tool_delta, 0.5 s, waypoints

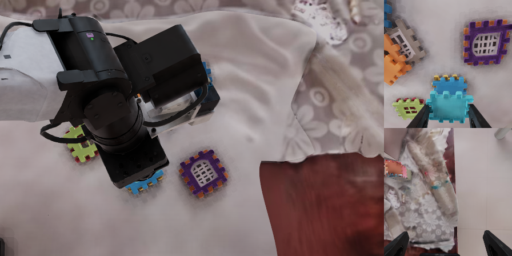R 406 402 436, -7 89 45, 99 2 12, 95. L -127 659 212, 0 100 -1, 44 -1 -90, 50. Camera 711, -8 93 35, 100 9 0

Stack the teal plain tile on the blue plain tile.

R500500500500500500501 L498500496503499493490
